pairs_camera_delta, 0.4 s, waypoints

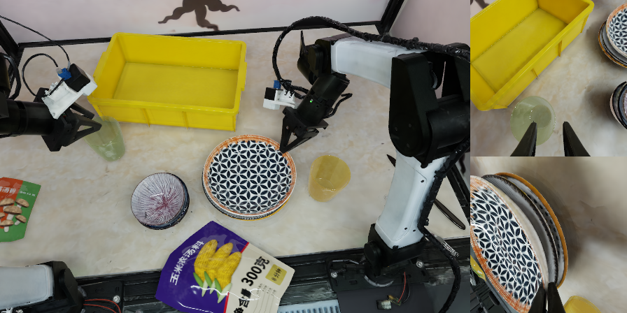R 113 -22 755, -47 73 50, 65 -11 75, 4. L -289 -70 669, 53 -5 85, 60 73 -33, 25. Camera 715, 0 -51 -86

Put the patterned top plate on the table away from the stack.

R: position x=-3 y=-3 z=-6 rotation rx=-0.3 ry=-1.1 rz=+1.2 grip=-4 | L: position x=+0 y=+0 z=+0 rotation rx=+0.1 ry=+0.1 rz=+0.0 grip=+1
